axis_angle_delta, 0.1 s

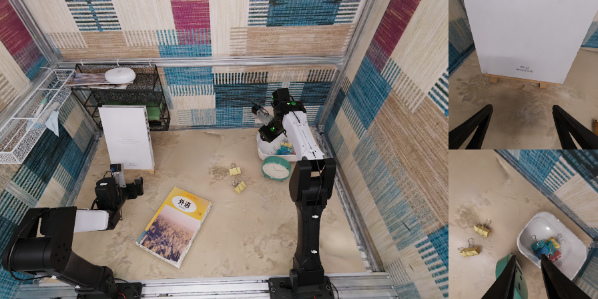R 528 -253 179, 41 19 -89, 64 -76 14, 36. L 391 314 81, 88 3 -47, 6 -100 4, 89. Camera -120 -75 884, 63 0 -77, -3 -100 -2

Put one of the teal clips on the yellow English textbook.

right position: 1.3 -4.9 -3.3; rotation: -0.01 0.10 0.99 17.1; gripper: 3.6
left position: 0.0 0.0 0.0
